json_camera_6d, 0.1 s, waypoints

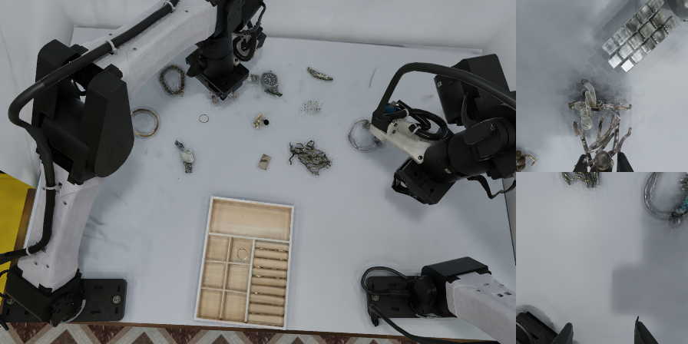R 238 8 604, -15 21 97, 70 -67 26, 40. L -77 -159 746, -4 33 94, 73 65 -20, 18. Camera 702, 3 -32 -95
{"right": {"position": [0.238, 0.008, 0.604], "rotation": [-0.698, -0.714, 0.044, 0.699, -0.668, 0.255], "gripper": 0.040}, "left": {"position": [-0.077, -0.159, 0.746], "rotation": [0.677, -0.684, 0.272, 0.735, 0.649, -0.196], "gripper": 0.018}}

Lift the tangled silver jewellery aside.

{"right": {"position": [0.237, 0.008, 0.604], "rotation": [-0.700, -0.713, 0.045, 0.698, -0.669, 0.255], "gripper": 0.040}, "left": {"position": [-0.086, -0.148, 0.757], "rotation": [0.673, -0.688, 0.273, 0.739, 0.646, -0.193], "gripper": 0.000}}
